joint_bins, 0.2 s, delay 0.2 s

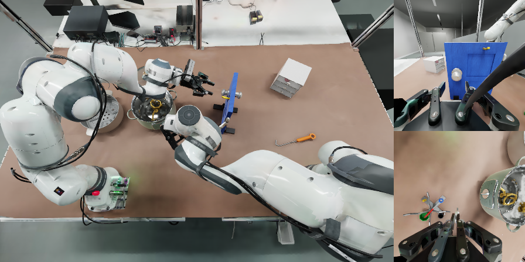R joints -52 -42 118 -111 41 137 -77, 221 96 158, 16 14 -98, 80 56 21, 6. L joints -37 34 0 -104 -97 119 136, 463 -57 205, -20 -94 -28, -98 21 0, 56. Camera -51 22 935, 35 1 -94, 0 -100 -1

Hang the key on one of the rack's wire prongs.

129 127 127 128 130 128 127 0 128 128 128 128 128 128 128 167
